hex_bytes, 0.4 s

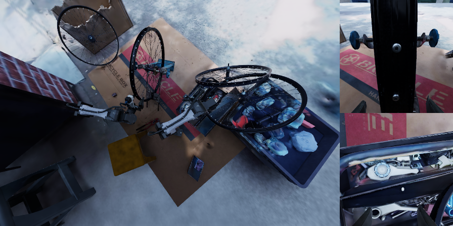R 90 758 193, -7 91 40, 77 -21 60, 51. L -307 681 254, 34 16 93, 94 2 -34, 69. Camera 1003, -11 98 19, 99 11 0

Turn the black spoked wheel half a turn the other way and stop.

8008008008008008006F77EB8028037FB7FD8063DB
